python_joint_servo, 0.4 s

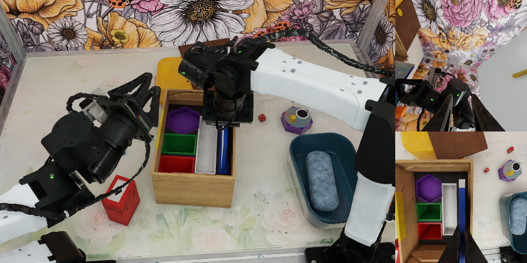R joints 50 101 94 -71 18 56, 278 -50 185, 36 -5 -93, -13 -99 0, 7. L joints -53 42 29 22 -21 -105, 234 102 348, 85 -51 15, 4 35 94, 32. Camera -240 47 813, 61 -4 -79, -6 -100 0
right.servo_j([0.879, 1.766, 1.648, -1.236, 0.314, 0.978])
right.gripper.move(0.007)
left.servo_j([-0.916, 0.727, 0.506, 0.388, -0.368, -1.825])
left.gripper.move(0.032)

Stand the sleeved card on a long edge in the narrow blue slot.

right.servo_j([0.862, 1.780, 1.582, -1.148, 0.291, 0.967])
right.gripper.move(0.000)
left.gripper.move(0.033)
